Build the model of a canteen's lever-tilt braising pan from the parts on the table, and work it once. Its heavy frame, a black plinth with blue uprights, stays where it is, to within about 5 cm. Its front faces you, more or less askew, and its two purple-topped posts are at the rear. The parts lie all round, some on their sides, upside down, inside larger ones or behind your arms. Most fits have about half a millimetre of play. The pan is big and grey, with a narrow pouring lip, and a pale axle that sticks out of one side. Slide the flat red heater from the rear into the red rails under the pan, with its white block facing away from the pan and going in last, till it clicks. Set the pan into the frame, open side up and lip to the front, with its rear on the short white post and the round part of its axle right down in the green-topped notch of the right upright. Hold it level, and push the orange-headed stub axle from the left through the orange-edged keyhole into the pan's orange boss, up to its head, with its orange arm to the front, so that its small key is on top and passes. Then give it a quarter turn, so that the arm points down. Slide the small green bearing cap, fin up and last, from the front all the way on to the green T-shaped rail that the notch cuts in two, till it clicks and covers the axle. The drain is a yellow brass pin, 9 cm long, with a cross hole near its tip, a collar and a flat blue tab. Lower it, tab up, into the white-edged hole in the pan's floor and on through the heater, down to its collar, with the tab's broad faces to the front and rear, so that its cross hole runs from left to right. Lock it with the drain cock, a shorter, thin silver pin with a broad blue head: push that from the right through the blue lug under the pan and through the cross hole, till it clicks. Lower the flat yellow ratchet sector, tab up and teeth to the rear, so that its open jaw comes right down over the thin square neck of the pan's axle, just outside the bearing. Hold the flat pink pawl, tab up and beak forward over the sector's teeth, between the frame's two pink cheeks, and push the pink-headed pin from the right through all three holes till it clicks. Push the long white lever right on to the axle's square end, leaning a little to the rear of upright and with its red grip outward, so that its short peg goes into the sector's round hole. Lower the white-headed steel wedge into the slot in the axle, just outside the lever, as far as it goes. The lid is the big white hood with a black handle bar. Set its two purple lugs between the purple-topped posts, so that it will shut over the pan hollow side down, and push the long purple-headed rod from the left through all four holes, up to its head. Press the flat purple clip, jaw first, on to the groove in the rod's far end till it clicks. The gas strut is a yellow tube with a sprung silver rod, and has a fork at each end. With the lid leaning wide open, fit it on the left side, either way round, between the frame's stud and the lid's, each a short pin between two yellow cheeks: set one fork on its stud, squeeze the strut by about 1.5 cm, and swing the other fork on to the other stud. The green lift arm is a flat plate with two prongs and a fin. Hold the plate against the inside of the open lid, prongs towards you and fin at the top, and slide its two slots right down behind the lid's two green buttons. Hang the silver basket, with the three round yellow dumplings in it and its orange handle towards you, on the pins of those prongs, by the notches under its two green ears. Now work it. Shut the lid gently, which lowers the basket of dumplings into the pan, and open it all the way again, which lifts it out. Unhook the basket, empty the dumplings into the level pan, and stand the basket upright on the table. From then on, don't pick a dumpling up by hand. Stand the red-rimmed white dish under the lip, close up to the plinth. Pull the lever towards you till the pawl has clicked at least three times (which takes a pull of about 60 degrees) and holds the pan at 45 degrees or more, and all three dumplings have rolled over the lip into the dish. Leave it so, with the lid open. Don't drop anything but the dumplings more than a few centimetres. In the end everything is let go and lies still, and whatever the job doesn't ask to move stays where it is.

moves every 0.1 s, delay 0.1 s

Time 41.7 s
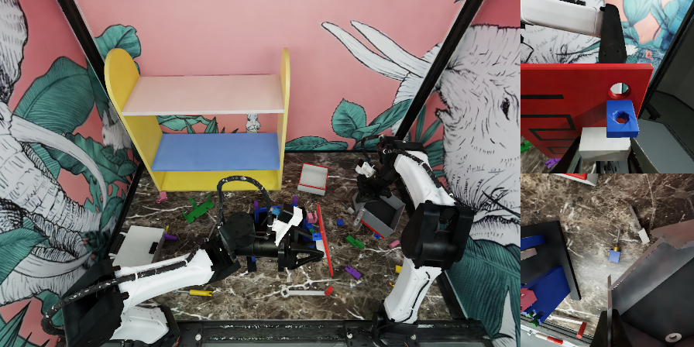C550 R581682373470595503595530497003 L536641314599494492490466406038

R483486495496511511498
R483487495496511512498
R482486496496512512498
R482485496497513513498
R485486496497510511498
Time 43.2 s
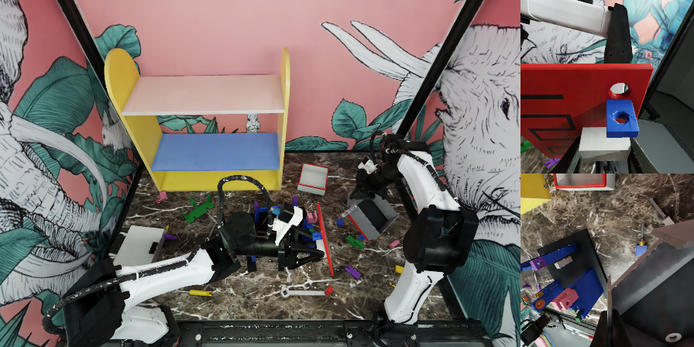C550 R575677372457590507587544479003 L536641314599494492490466407038

hold
hold
hold
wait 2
R496495502499507504498
R492490502497514508498
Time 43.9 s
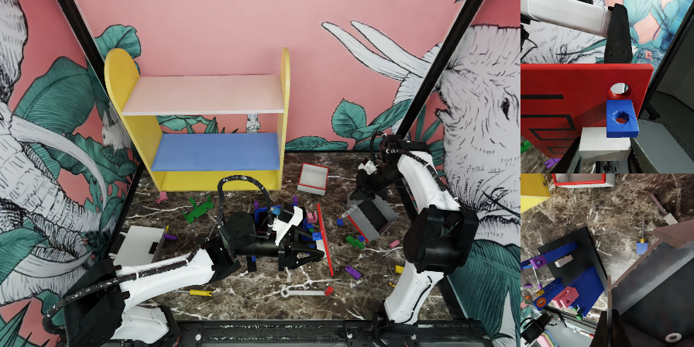C550 R575677372456590506587544477003 L536641314599494492490466407038

R489484503496519512498
R487481503496521514498
R486480504495522516498
R486481504494521517498
R486482505494520517498
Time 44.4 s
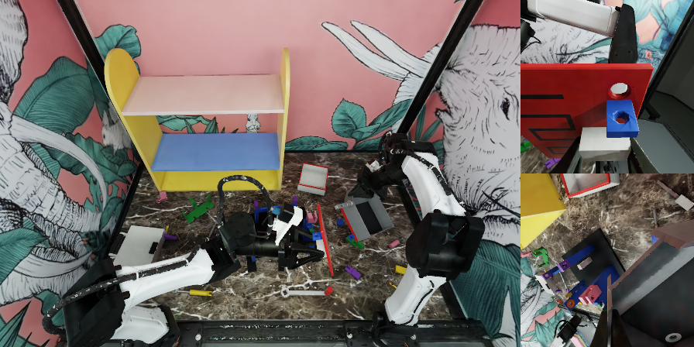C550 R572670372446583512571553454003 L536641314599494492490466407038

R487483505494518516498
R487483504493517516498
R487481504493517516498
R488481504493516517498
R487480503493516517498
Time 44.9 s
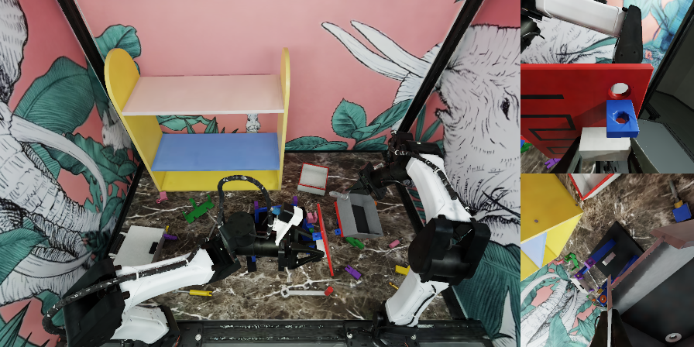C550 R569665372437576517552557437003 L536641314599494492490466407038

R487478503492516519498
R486476503491516520498
R486474503490516521498
R486474503489515522498
R486474502489514522498
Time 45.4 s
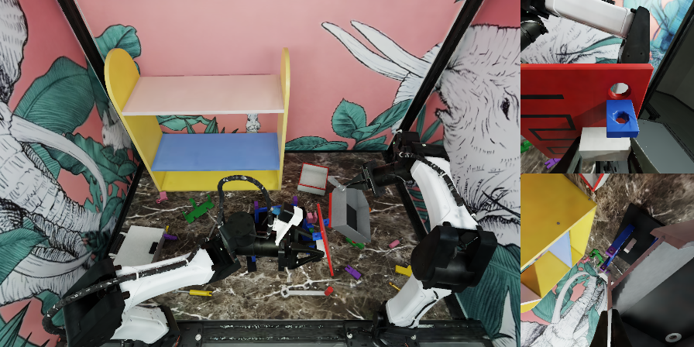C550 R565657371428566523527557422003 L536641314599494492490466407038

R487473502489513522498
R487474501489511521498
R488474500490510520498
R489476499490508519498
R490478499491507518498
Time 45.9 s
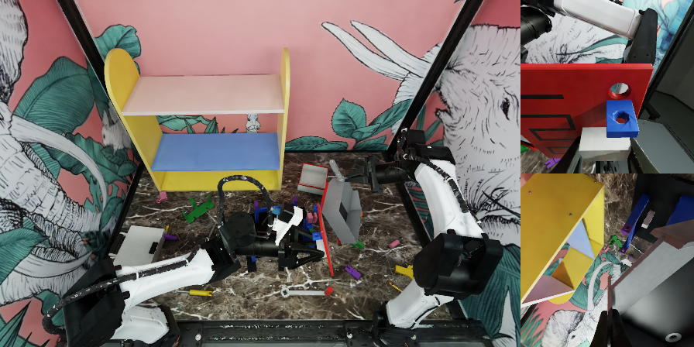C550 R562650371420554527503548412003 L536641314599494492490466407038

R491477499491506518498
R491476498491505519498
R492481499494503515498
R493486499496501511498
R495491501499500508498
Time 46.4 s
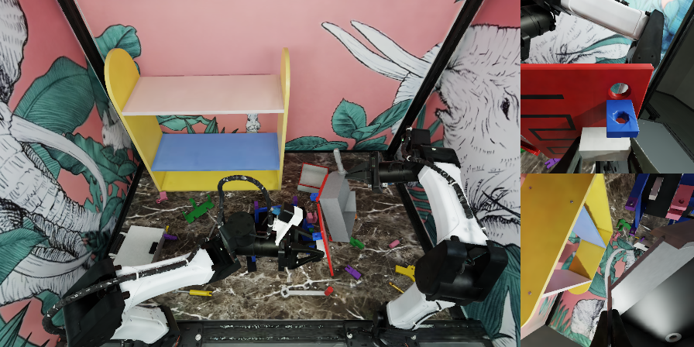C550 R560643370416545529489538408003 L536641314599494492490466407038

R496494502500499507498
R496494502501499506498
R496495501501499505498
R497496501501499504498
R498496501501499503498
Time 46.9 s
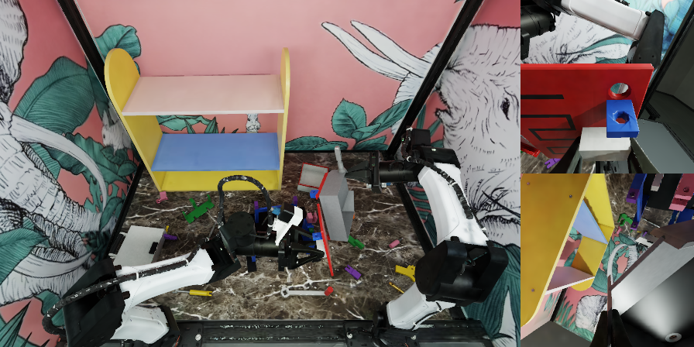C550 R560642370414542529487536408003 L536641314599494492490466407038

R498497501
R499499500
hold
hold
hold
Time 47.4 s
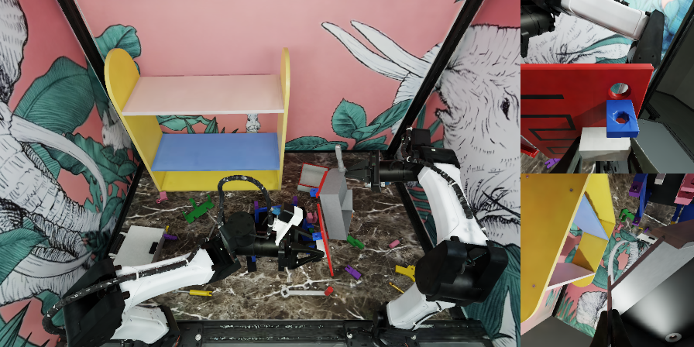C550 R559641370413539529486537408003 L536641314599494492490466407038

L500500504
L500500506
L500500508
L500500507
L500499506
L500498505
L500497503
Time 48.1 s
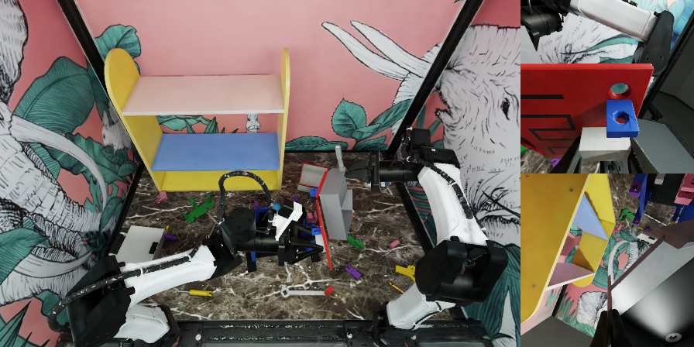C550 R559641370413539529486537408003 L537642318600495493492465407038

L500496500
L500497498
L500497498
L500497498
L500497499
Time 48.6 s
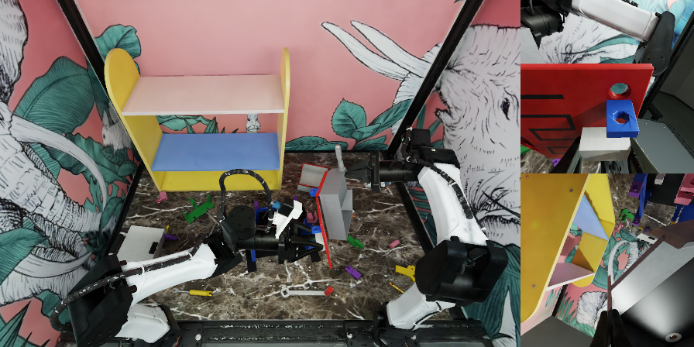C550 R559641370413539529486537408003 L537642318600495492491465407038

L500497499
L500497499
L500498500
hold
hold
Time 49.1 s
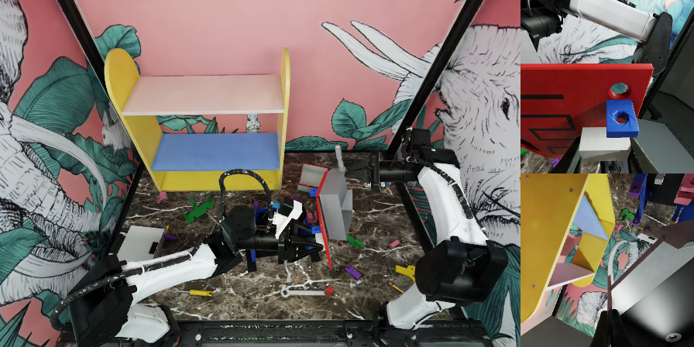C550 R559641370413539529486537408003 L537642318600494492490466406038

hold
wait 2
L501500502
L502500504500500499490
L504500505500500498490
L505500505501501498490
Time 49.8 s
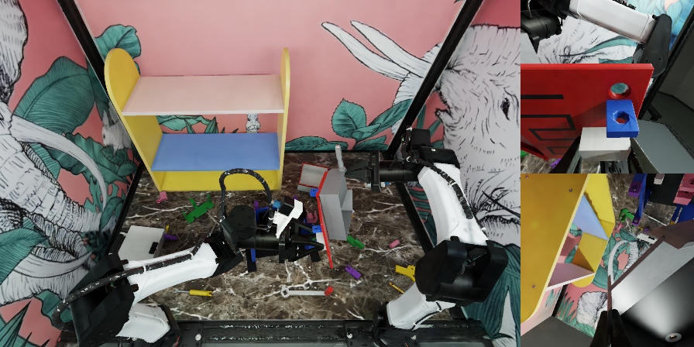C550 R559641370413539528486536408003 L537641319599493492490466406038

L502498501502505497490
L499494497504509495490
L496494496505512494490
L494494496506513493490
R498500500 L493495496506514493490
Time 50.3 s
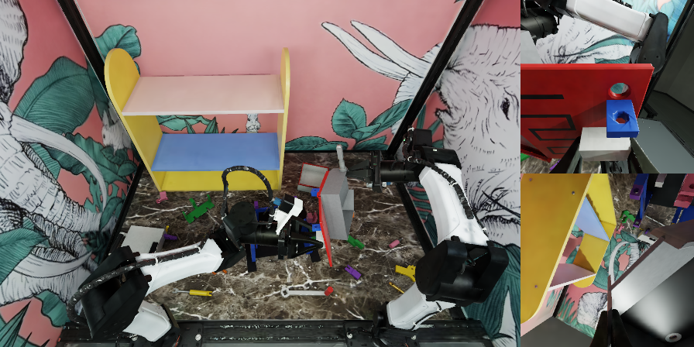C550 R560642370413540530486537408003 L537643320598490483481468407038

R498500500 L493495496506514493490
R498500499 L494496498506512494490
R498500500 L495497500505510495490
R498500500 L496498501504508496490
L497499502503506497490
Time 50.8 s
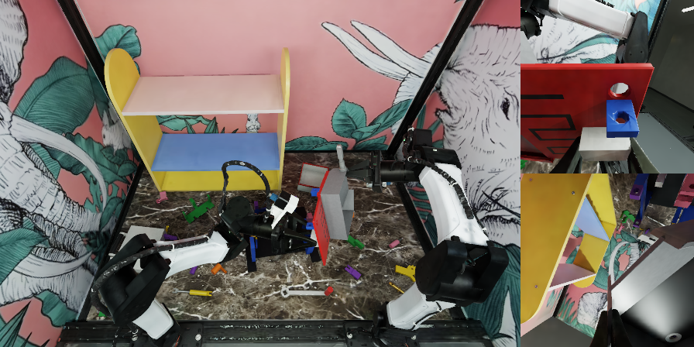C550 R560642370413540530486537408003 L534644322594486469467474409038

L499499503502505497490
L500501505501504498490
L501501505500503499490
L500500502
R503500501
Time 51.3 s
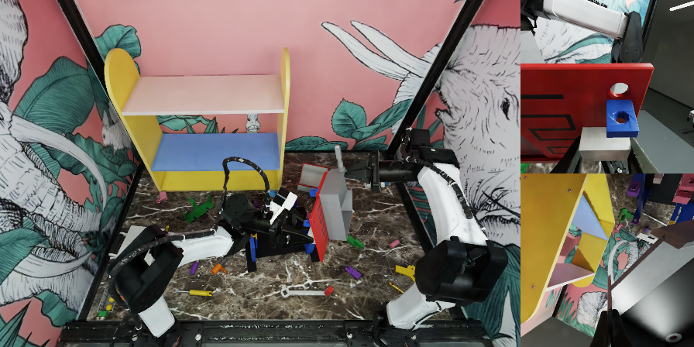C550 R559642370412539528486536408003 L534645324592485465462477411038

R503500502
R503500502
R503500502
R503500502
R503500502
R502500501
R502500501
R502500502
R502500501
R502500501
R501500501
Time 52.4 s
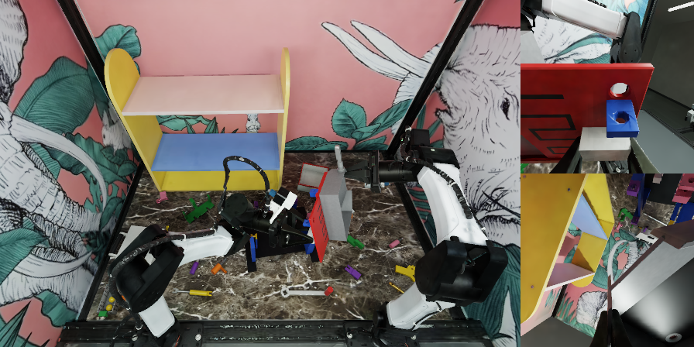C550 R559642369412539528487536408003 L534645324592485464461476411038

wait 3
R497498497498499501498 L503502510499497500490
R494497493496499503498 L506505519497495500490
R494497493496499503498 L508505521497496500490
R493497493496498503498 L508506521498496500490
R494497493496499503498 L506505519498497500490
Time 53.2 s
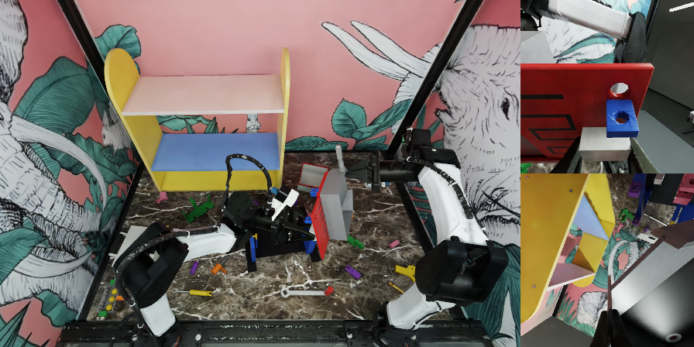C550 R559641370413539529486536408003 L535645327592485464462476411038

R494497493496499503498 L506505519498497500490
R494497493496499503498 L506505519498498500490
R494497493496499503498 L506505520498498500490
R494497493496499503498 L506505520498498500490
R494497494497499503498 L506505519498497500490
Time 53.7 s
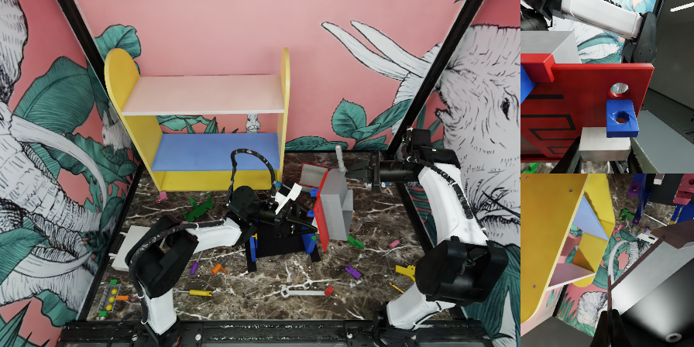C550 R559641370413539528486536408003 L538647332592485465462476411038

R495497495498499502498 L506505518498497500490
R496497495498499502498 L506506519498497500490
R496498495 L507506521498497500490
R496498496 L507507521497497500490
R498499497 L507507520497497500490
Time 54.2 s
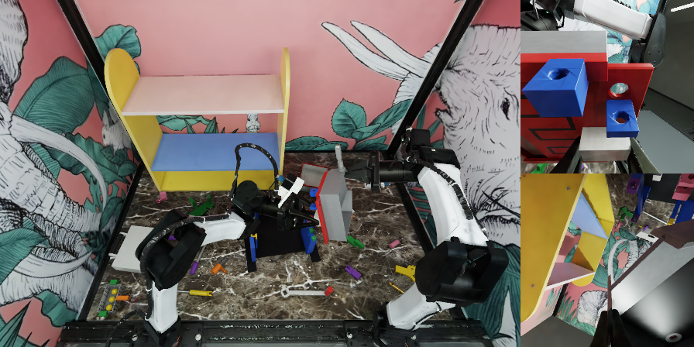C550 R558641369412539527487535407003 L540648338592485465462475411038

L507507518498497500490
L505506515498497500490
R499500498 L505506514498496500490
R498499497498499502498 L505506515497496500490
R498499496497499503498 L505507517497495500490
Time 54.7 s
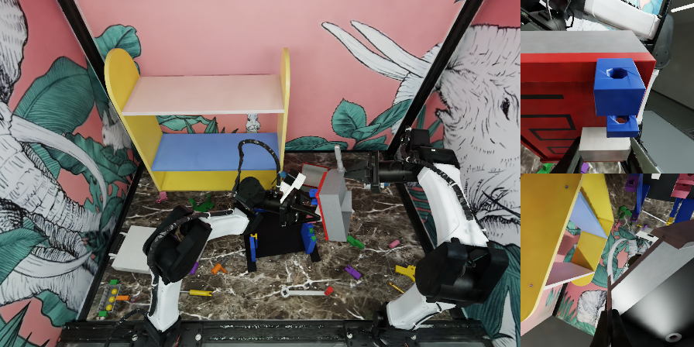C550 R558641369412539527486535407003 L541649341592485464461475411038

R497498495497499503498 L505507518497495500490
R496498494496499503498 L505508519497494500490
R496498494496499503498 L505508518496494500490
R495498493496498504498 L504507517496493500490
R494498493495498504498 L503507516496493500490
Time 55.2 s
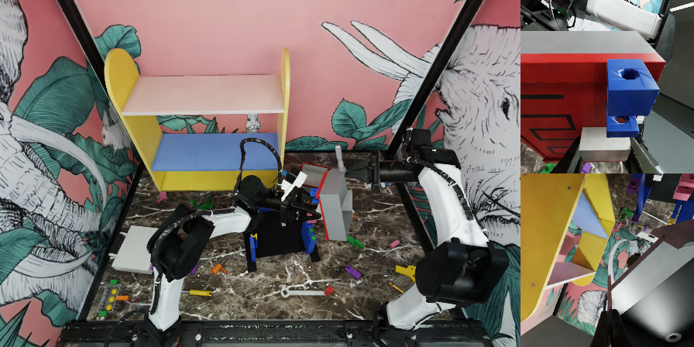C550 R559641369412539528486536408003 L542649343592485463461476411038

R494498492495498504498 L503507516496493500490
R494498492495498504498 L503507516496493500490
R494498493495498504498 L503507516496493500490
R494498493495498504498 L503506516496493500490
R494498493495498504498 L503506515495493500490
R494498493495498504498 L503505515495493501490
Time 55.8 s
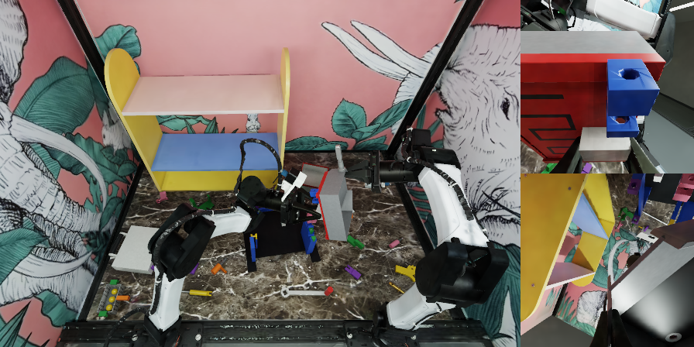C550 R559641369412539528486536408003 L542649343592485463460476411038

R494498493495498504498 L503505515495493501490
R494497493495498504498 L503505515495493501490
R494497493495498504498 L503505515495493501490
R494498493495498504498 L503505515495493501490
R494497493495498504498 L503505515495493501490
R494498493495498504498 L503505515495493501490
R494497493495498504498 L503505515495493501490
R496499495496499503498 L503504512496495501490
R498500498497499502498 L502503509497496500490
R500500500499500501498 L502502506498497500490
R502501502500500500498 L501501503499498500490
R503502504501501499498 L501500501500500500490
R504503505 L501500499
R504503505 L501500499500500500514
R504503505 L501500499500500500512
R504503505 L501500500500500500511
R505503508504501497498 L500503499
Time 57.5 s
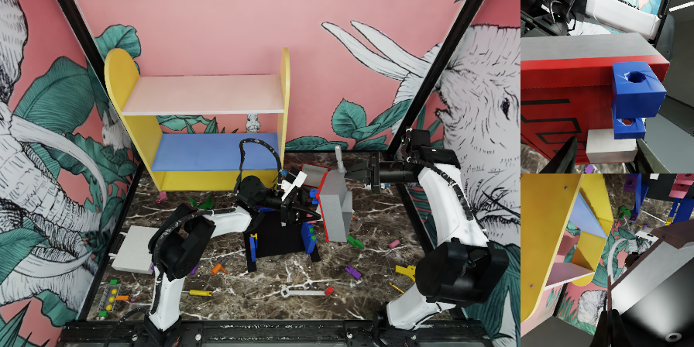C550 R558641368412539527486534407003 L542648343592484463460479411049

R505503508504501497498 L501504499498501502500
R505503508504501497498 L501505499497501502500
R505503508504501497498 L501504499497501502500
R505503508504501497498 L500504500498501502500
R505503508504501497498 L500504500498500502500
R505503507503501497498 L500504499
R504503506502501498498 L500503499
R503502505502501498498 L499503497
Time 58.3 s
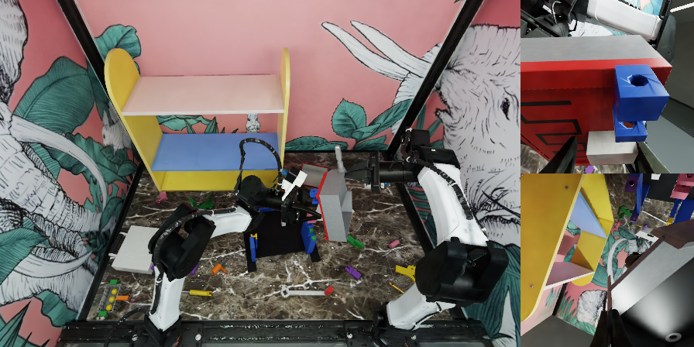C550 R558641369412539527487535407003 L542649343592484464461477411049

R503500504502501498498 L499502497
R502500502 L499502496
R502500501 L499502496
L499502496
L499502497
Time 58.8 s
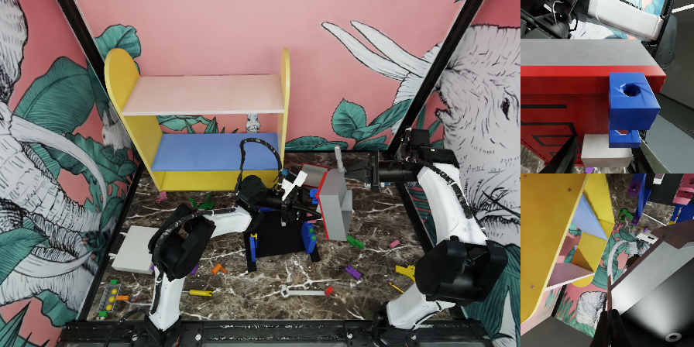C550 R559642370412539528487536408003 L543649344592484465462476411049

L499501497
L499501497
L499501498
hold
hold
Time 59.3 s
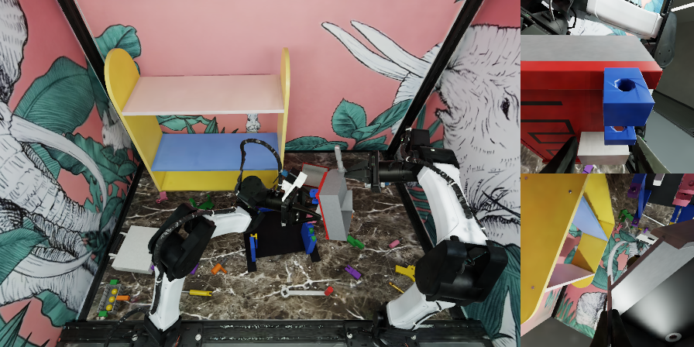C550 R559642370413540528487536408003 L542650343592485464461476411049

L500498499
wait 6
L491499503
L482499506500501499500
L475498514499498499500
L470496522499495499500
L473494530496490501500
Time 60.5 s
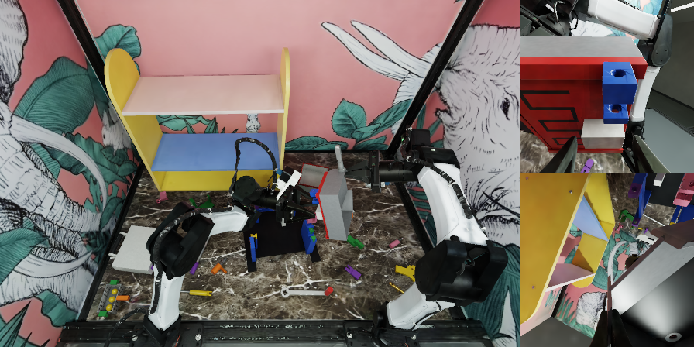C550 R559642370413540528487536408003 L536650347593484466463476410049

L477490534494486502500
L483486530494486502500
L482484533495483502500
L479486536494480502500
L478490537494480503500
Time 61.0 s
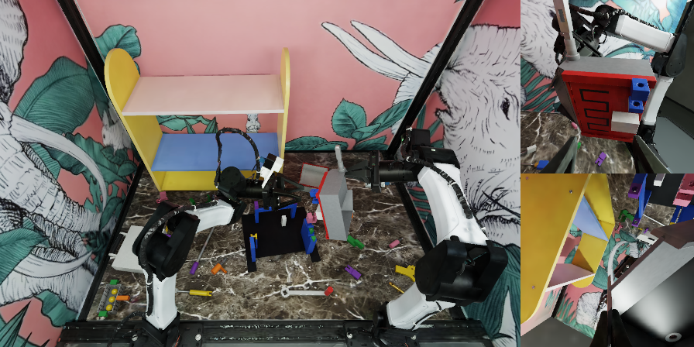C550 R559642370413540528487536408003 L529646357597485481477471407049

L474492538494479503500
L472493537494479504500
L473495533495480504500
L470495532495479505500
L467497531495479506500
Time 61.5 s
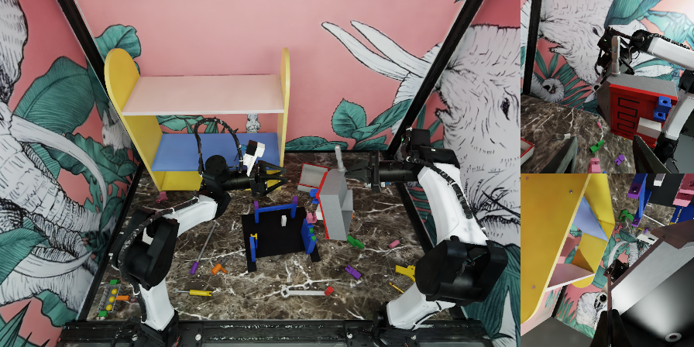C550 R559642370413540528487536408003 L518642370599488506502466406049

L469499527496481506500
L465501526496480507500
L463504524495480508500
L466505520495482507500
L462506518495481508500
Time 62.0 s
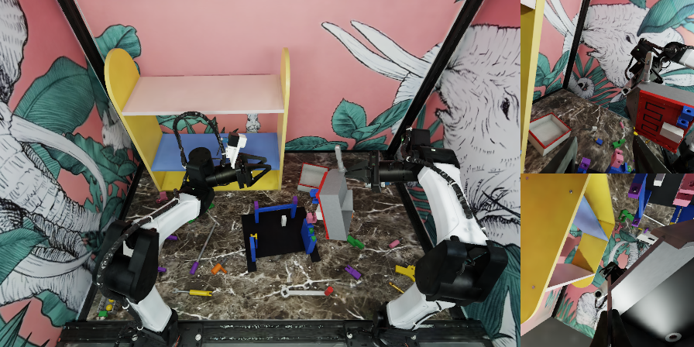C550 R559642370413540528487537408003 L505640379595496530526463411049

L460508515495481509500
L463509513495483509500
L460509510495482509500
L459512508494482510500
L461513506494484510500
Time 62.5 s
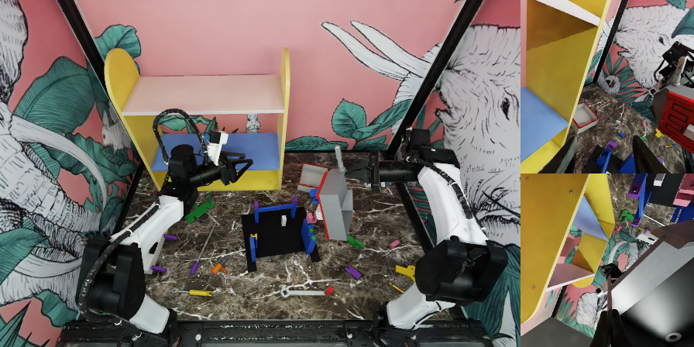C550 R559642370413540528487537408003 L490641383586507550549463421049

L459513503494484511500
L458515499494484512500
L461515497494485511500
L460516494493485511500
L459518491492485512500
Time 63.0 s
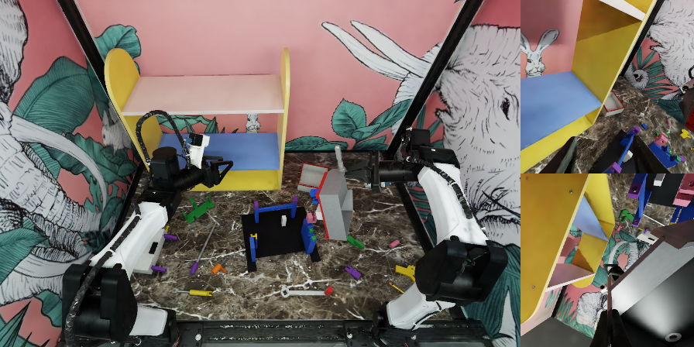C550 R559642370413540528487537408003 L474644383572521566569466436049

L461519491492487512500
L461520487492487512500
L461521483491487512500
L463521482491488512500
L463520479490488512500
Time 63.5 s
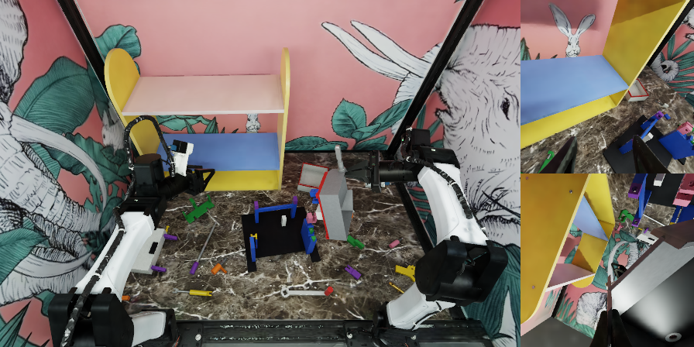C550 R559642370413540528487537408003 L459650379556536575583472452049

L464521476490489513500
L464523474489489513500
L466524471488490512500
L467524469487490512500
L468525466487491512500
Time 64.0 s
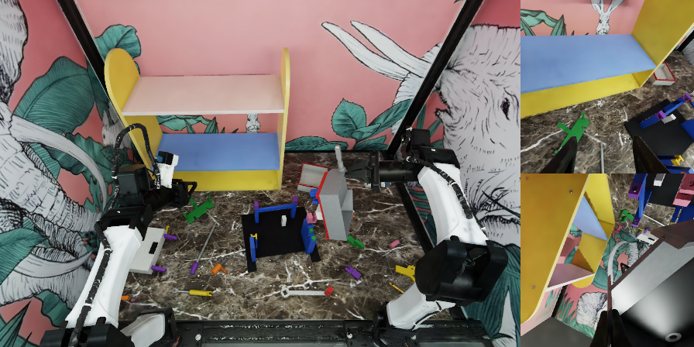C550 R559642370413540528487537408003 L444655368536552577593481469049

L470525463486491512500
L471524461486492512500
L473524461486492511500
L480520470488495508500
L484518472489495507500
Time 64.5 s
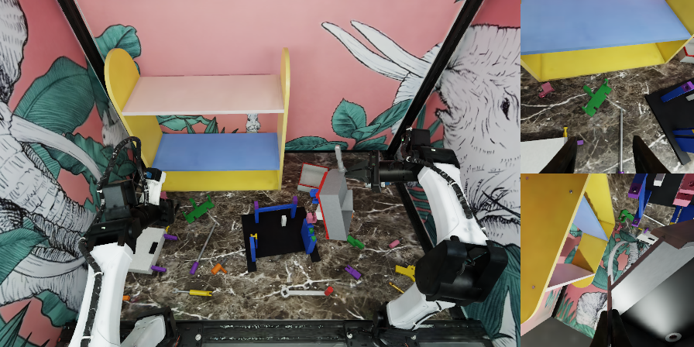C550 R559642370413540528487537408003 L434662354519566572598491482049

L486514475491496506500
L486512475492495506500
L487509478493496505500
L491508483494497504500
L492509486495497503500
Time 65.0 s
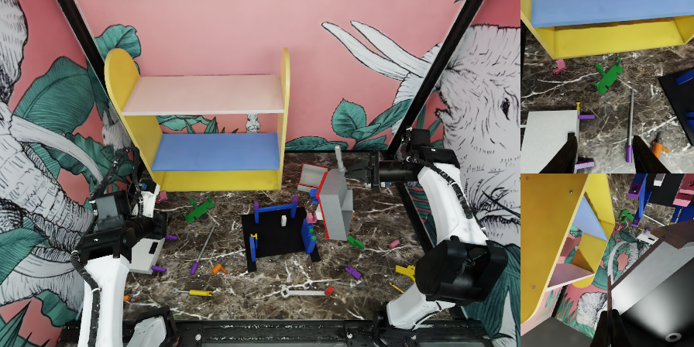C550 R559642370413540528487537408003 L429664346511573568599497487049

L494507488495498502500
L494506489496497502500
L494505490496498501500
L494505491497498501500
L494505490497498501500
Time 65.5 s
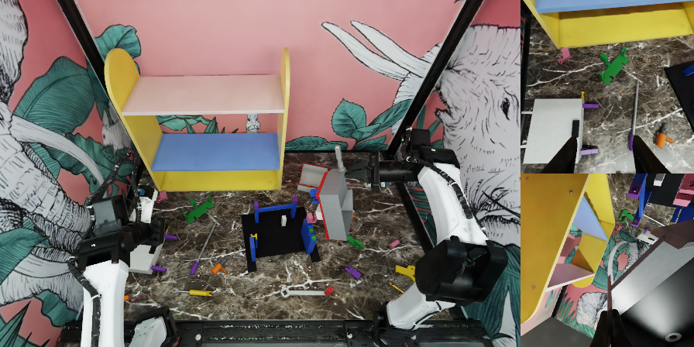C550 R559642370413540528487537408003 L427666342507575565599499490049

L497505493497498501500
L498504495
L499503498
L499503499
L499503499
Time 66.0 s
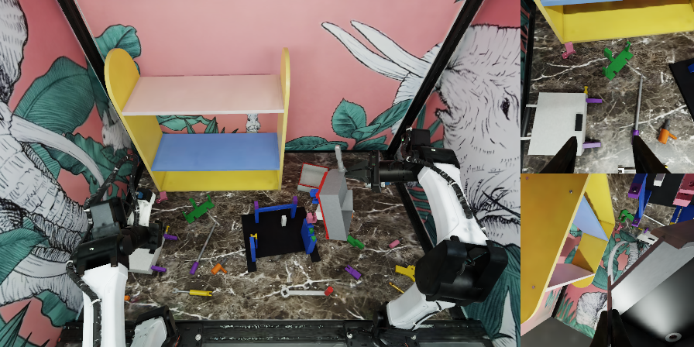C550 R559642370413540528487537408003 L426666340505576564600501491049

L499502500
L500502500
hold
hold
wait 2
R497501498506496495498
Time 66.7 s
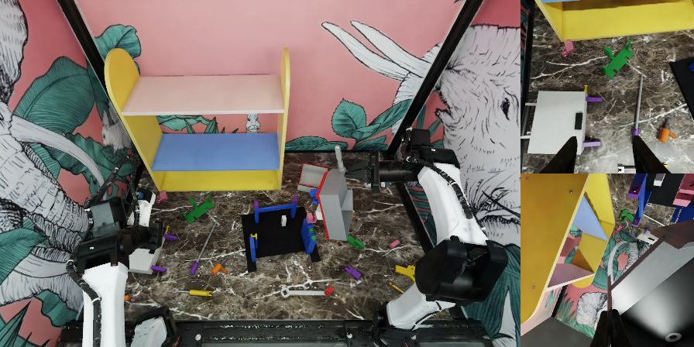C550 R559642370413540528487537408003 L426667340506577563600500491049

R493503496512492490498
R490504494517489486498
R489507492519487484498
R489508491520486482498
R490507491521485481498
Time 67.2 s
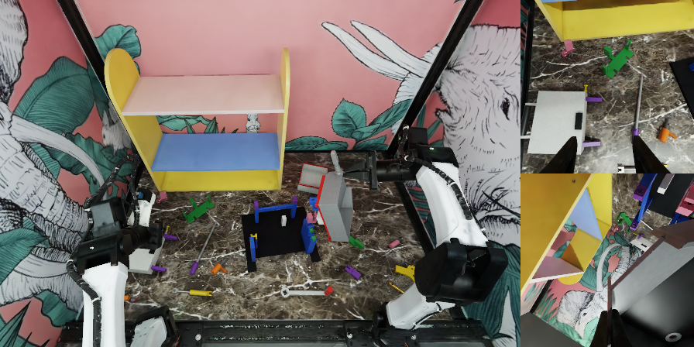C550 R556641367414543525502553415003 L426667340506577563600500491049

R490507492522485481498
R491507492522484481498
R492508491522484481498
R493508492522484481498
R494508492522483481498
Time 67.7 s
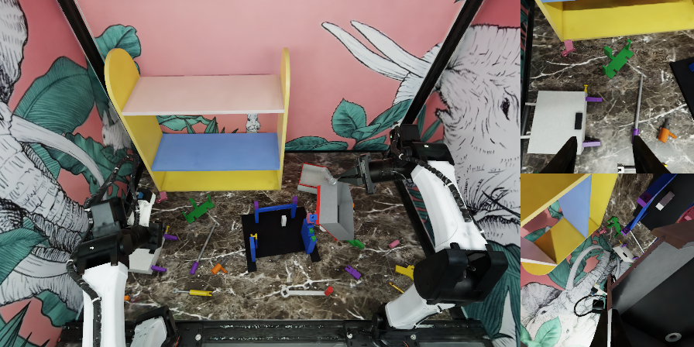C550 R551641364417552521527570434003 L426667340506577563600500491049

R494508492523483481498
R495508492523482481498
R496508492523482481498
R497507492523481481498
R498507493523481481498
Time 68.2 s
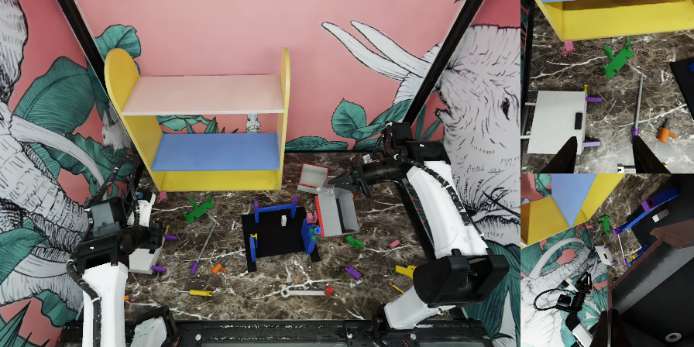C550 R548641359421559516550577460003 L426667340506577563600500491049

R498507493523481481498
R498507493523481481498
R499507493523480482498
R499507494523480482498
R499508494523479482498
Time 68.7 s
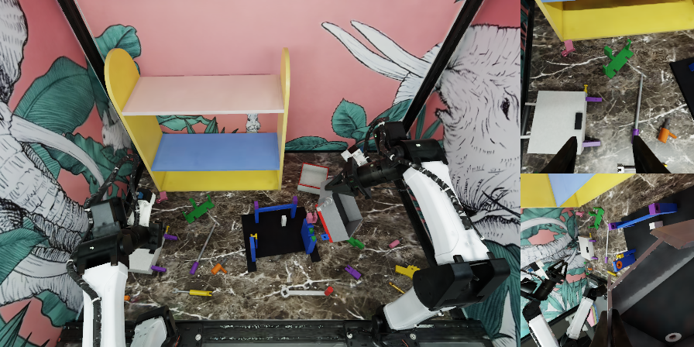C550 R545641354426566513566575491003 L426667340506577563600500491049

R499509495522479482498
R499509495522478482498
R500509496522478482498
R500510495523477482498
R500510496522476483498
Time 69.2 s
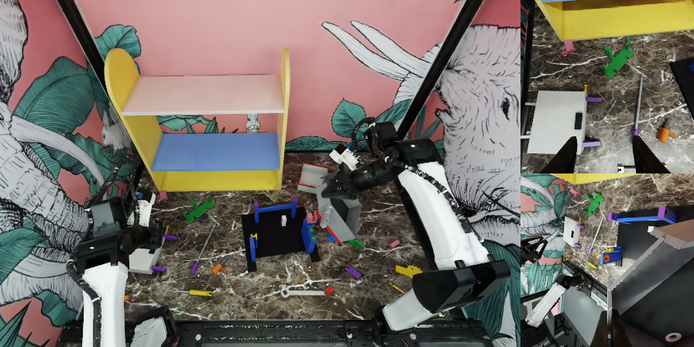C550 R542642349432573508573565523003 L426667340506577563600500491049

R501510496522476483498
R501509497523476483498
R502510498523476483498
R502509499522477484498
R504507502519482486498
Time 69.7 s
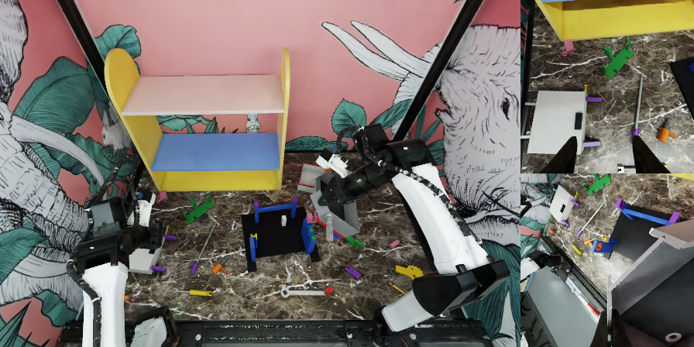C550 R540643345438579504569552551003 L426667340506577563600500491049

R504507503519481486498
R504506503520480486498
R505506505518483488498
R505506506519482487498
R505506507521480486498
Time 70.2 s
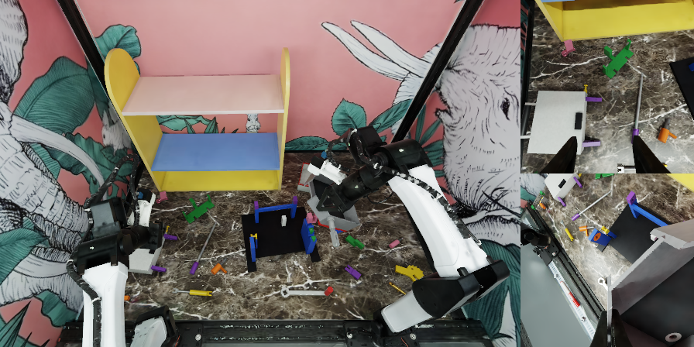C550 R539644342444583502560539570003 L426667340506577563600500491049

R504505508518484488498
R505504509515489490498
R507504511512494492498
R507504512511496492498
R506504512510497493498
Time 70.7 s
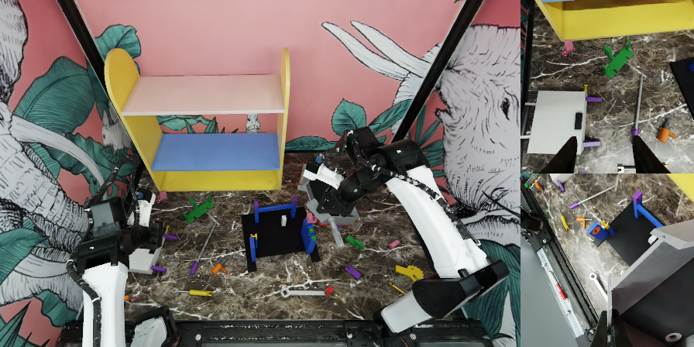C550 R539645340447585502551530581003 L426667340506577563600500491049

R505504512510497493498
R504503511509498494498
R503502510507499496498
R503501508505500497498
R502501506503500498498
